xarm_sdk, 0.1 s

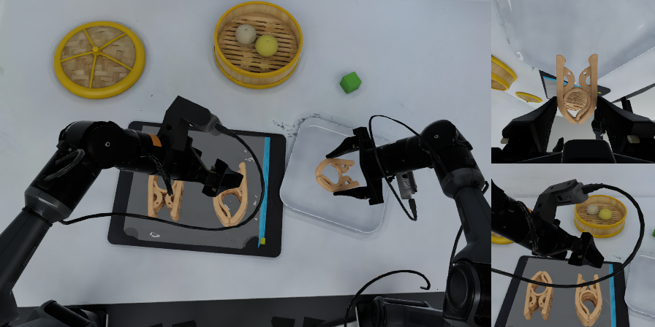R 268 -204 114, 4 62 -78, -97 -15 -17, 68. L 243 36 235, 11 -67 -73, 58 64 -50, 99. Camera 3 26 901, 34 -6 -94, -3 -100 5
right.set_servo_cartesian([268.4, -204.2, 113.7, -167.5, 36.8, -73.5])
right.set_gripper_position(580)
left.set_servo_cartesian([243.4, 36.5, 234.7, -145.6, 27.5, 155.1])
left.set_gripper_position(843)

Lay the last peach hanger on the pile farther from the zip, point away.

right.set_servo_cartesian([257.0, -170.8, 134.4, -169.0, 43.6, -77.0])
right.set_gripper_position(527)
left.set_servo_cartesian([231.4, 37.3, 244.8, -142.0, 32.9, 154.0])
left.set_gripper_position(846)
